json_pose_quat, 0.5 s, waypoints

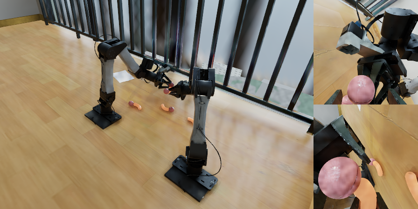R 317 92 113, -33 89 -31, 8 -30 -95, 20. L 347 119 139, 30 -93 -20, -44 -32 84, 61. Camera -545 -564 788, 61 54 -58, 67 -75 1
{"right": {"position": [0.317, 0.092, 0.113], "rotation": [0.575, -0.800, -0.132, 0.112], "gripper": 0.020}, "left": {"position": [0.347, 0.119, 0.139], "rotation": [0.574, 0.770, -0.089, 0.262], "gripper": 0.061}}

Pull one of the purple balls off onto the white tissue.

{"right": {"rotation": [0.573, -0.801, -0.131, 0.112], "gripper": 0.000}, "left": {"position": [0.359, 0.113, 0.138], "rotation": [0.564, 0.782, -0.058, 0.258], "gripper": 0.059}}
